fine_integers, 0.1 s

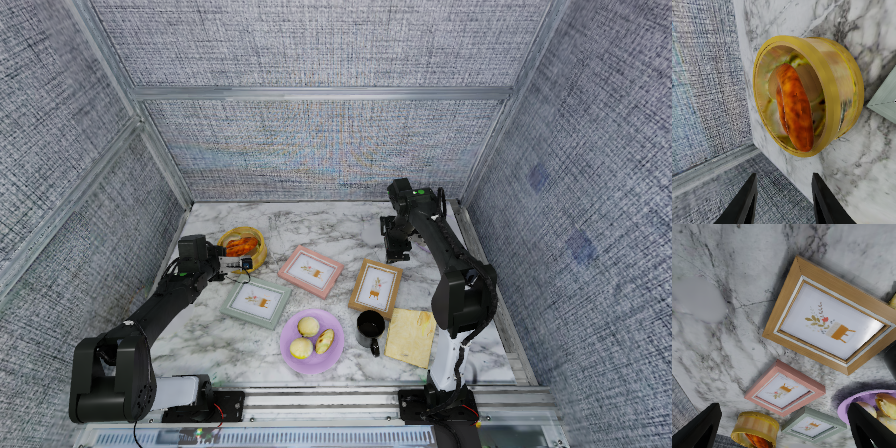R 389 -201 178, 15 16 -97, -98 -5 -16, 95. L 386 311 143, 77 -1 -64, -64 2 -77, 38. Camera -129 -41 896, 65 0 -76, -1 -100 0
38917,-20133,17803,-21303,19899,-12,9461,38635,31102,14264,-16738,17193,-8010,3779

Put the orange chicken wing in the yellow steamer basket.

38916,-20133,17809,-21297,19892,-26,9452,38619,31217,15159,-16622,17098,-8106,3788
